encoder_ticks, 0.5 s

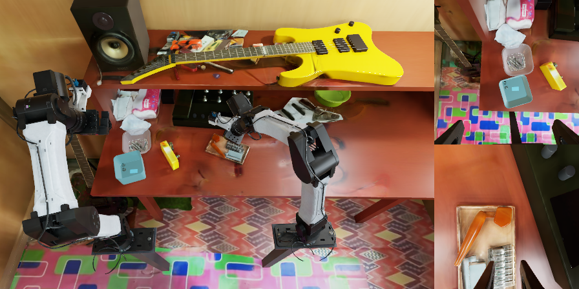R joints 29 110 77 -32 -8 -35, 382 -64 78, 30 33 -89, 89 -43 14, 29. L joints 13 77 97 -84 7 12, 273 354 314, 46 0 -89, -1 -100 0, 95. Camera -184 -4 958, 51 -1 -86, -3 -100 0
2382,3303,2927,1688,1956,1651,29,2200,2922,3156,1090,2123,2187,95

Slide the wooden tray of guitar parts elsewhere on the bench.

2375,3412,2944,1776,1954,1645,28,2200,2922,3156,1090,2123,2187,95
